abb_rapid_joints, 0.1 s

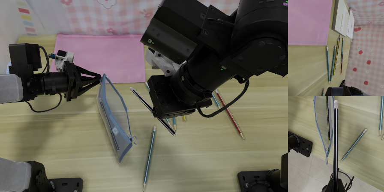R joints 67 90 94 -73 -7 51, 120 18 235, 3 37 -93, 29 -89 -35, 6. L joints 3 86 32 2 62 -43, 297 179 100, 34 -86 -38, 15 -34 93, 16. Camera -52 59 596, 50 -3 -87, -4 -100 1
T_ROB_R: MoveAbsJ [66.9,90.3,93.7,-72.6,-6.6,51.1], vmax, fine, tool0;
T_ROB_R: g_MoveTo 6.5;
T_ROB_L: MoveAbsJ [3.3,86.2,31.6,2.3,61.7,-42.6], vmax, fine, tool0;
T_ROB_L: g_MoveTo 16.2;

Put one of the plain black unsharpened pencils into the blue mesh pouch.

T_ROB_R: MoveAbsJ [68.4,92.1,95.4,-73.3,-10.5,50.9], vmax, fine, tool0;
T_ROB_R: g_MoveTo 0.0;
T_ROB_L: g_MoveTo 0.0;
